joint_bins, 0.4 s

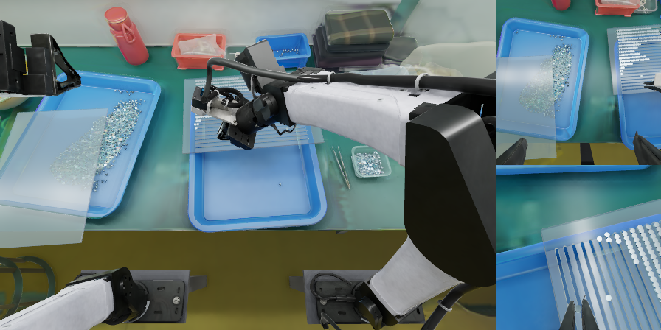R joints 30 109 71 -24 -29 -42, 338 62 70, 12 63 -77, 98 -18 0, 5. L joints 14 77 100 -84 7 11, 276 276 311, 49 0 -87, 1 -100 1, 92. Camera 50 1 552, 40 0 -91, 0 -100 0

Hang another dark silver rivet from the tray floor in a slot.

110 152 146 123 83 90 3 128 128 128 128 128 128 255
